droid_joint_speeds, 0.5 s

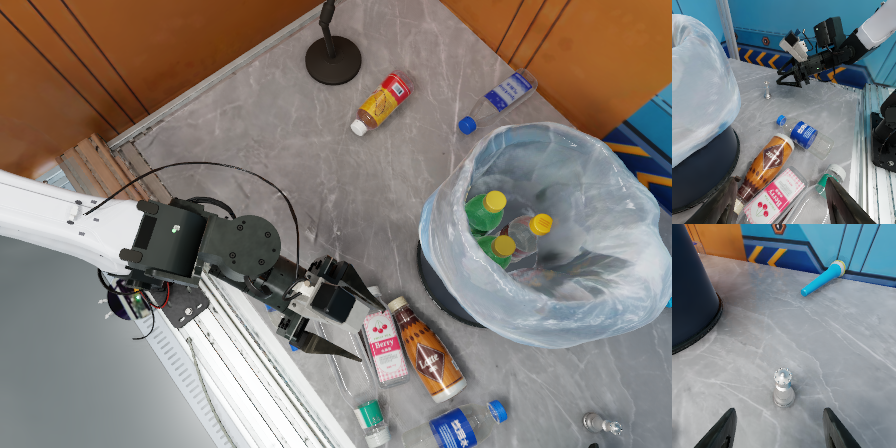R joints -27 85 26 25 -45 -25, 352 -350 88, 84 36 -40, 39 -92 -1, 60. L joints -51 58 35 5 15 4, 192 3 218, 38 -87 -31, -92 -40 2, 62. Camera 148 -1 747, 18 23 -96, 77 -63 0

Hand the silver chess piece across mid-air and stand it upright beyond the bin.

[0.00, 0.00, 0.00, -0.01, 0.00, 0.00, 0.36, 0.00, 0.00, 0.00, 0.00, 0.00, 0.00, 0.34]
